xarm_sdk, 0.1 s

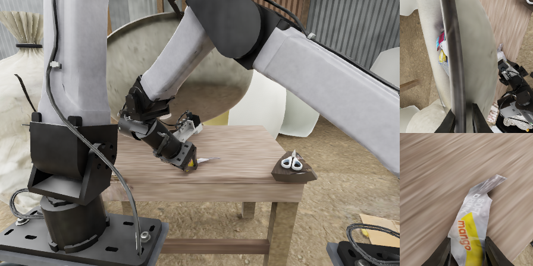R 326 137 14, 56 -36 -74, -51 -86 3, 37. L 379 149 386, 41 -10 -91, -88 -29 -37, 17. Camera -181 24 299, 93 15 -35, 16 -99 0
right.set_servo_cartesian([325.8, 137.2, 14.0, 177.7, -41.9, -28.9])
right.set_gripper_position(345)
left.set_servo_cartesian([379.5, 149.2, 385.9, -157.9, -12.2, -76.6])
left.set_gripper_position(156)

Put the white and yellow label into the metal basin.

right.set_servo_cartesian([312.8, 131.5, 39.4, 177.9, -41.9, -29.0])
right.set_gripper_position(308)
left.set_servo_cartesian([379.4, 149.2, 385.8, -158.0, -12.2, -76.6])
left.set_gripper_position(10)
